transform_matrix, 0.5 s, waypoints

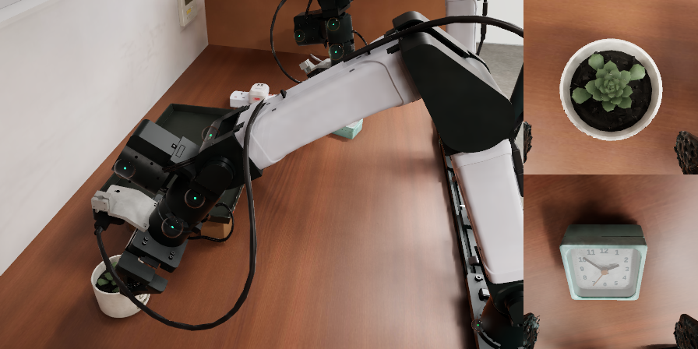R 251 -312 81, -23 9 -97, -35 -94 0, 83. L 508 286 87, 55 4 -83, 8 -100 0, 89. Camera 242 695 571, 17 -79 -58, -98 -21 0
right matrix: 0.909 -0.347 -0.231 0.251 -0.335 -0.938 0.090 -0.312 -0.248 -0.005 -0.969 0.081; gripper: 0.083
left matrix: 0.831 0.076 0.551 0.508 0.064 -0.997 0.041 0.286 0.553 0.001 -0.833 0.087; gripper: 0.089

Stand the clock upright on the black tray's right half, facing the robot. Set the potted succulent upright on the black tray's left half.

right matrix: 0.890 -0.341 -0.304 0.250 -0.321 -0.940 0.115 -0.310 -0.325 -0.005 -0.946 0.045; gripper: 0.084
left matrix: 0.828 0.056 0.557 0.528 0.047 -0.998 0.029 0.276 0.558 0.002 -0.830 0.046
